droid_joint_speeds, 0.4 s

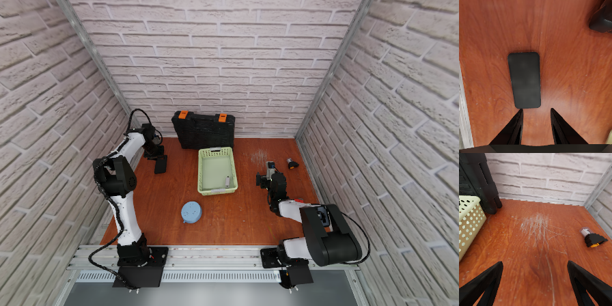R joints 3 84 20 40 6 -2, 375 -272 98, 91 2 -41, 5 -100 7, 91. L joints 6 129 115 -65 1 -3, 482 357 86, 17 1 -99, 16 -99 2, 40. Camera -48 -61 800, 63 0 -78, 0 -100 1

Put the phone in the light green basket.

[0.00, 0.00, 0.00, 0.00, 0.00, 0.00, 0.00, 0.04, 0.10, 0.14, -0.05, -0.02, 0.02, 0.57]
